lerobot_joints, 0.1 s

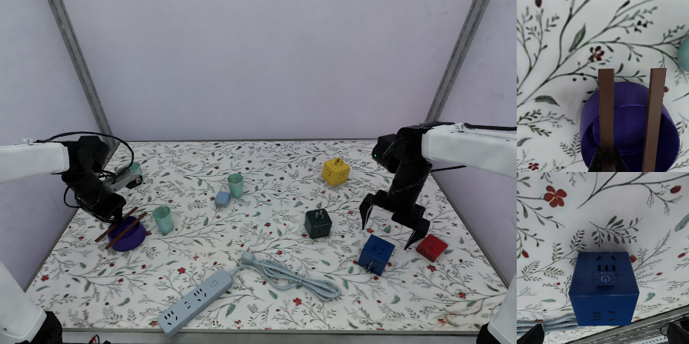R joints 19 104 79 -75 -12 53, 265 -274 90, -21 14 -97, -58 -82 1, 94. L joints 1 97 66 -50 5 29, 330 392 61, 15 -8 -99, -47 -88 0, 8. Camera -162 1 650, 76 3 -65, 2 -100 -2
{"right_j1.pos": 18.5, "right_j2.pos": 103.9, "right_j3.pos": 79.2, "right_j4.pos": -74.8, "right_j5.pos": -12.3, "right_j6.pos": 52.7, "right_grip.pos": 100, "left_j1.pos": 0.6, "left_j2.pos": 97.4, "left_j3.pos": 65.9, "left_j4.pos": -50.1, "left_j5.pos": 4.6, "left_j6.pos": 28.8, "left_grip.pos": 9}

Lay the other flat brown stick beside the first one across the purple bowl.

{"right_j1.pos": 18.5, "right_j2.pos": 103.9, "right_j3.pos": 79.2, "right_j4.pos": -74.8, "right_j5.pos": -12.3, "right_j6.pos": 52.7, "right_grip.pos": 100, "left_j1.pos": 0.7, "left_j2.pos": 97.7, "left_j3.pos": 65.6, "left_j4.pos": -49.3, "left_j5.pos": 5.0, "left_j6.pos": 28.7, "left_grip.pos": 0}
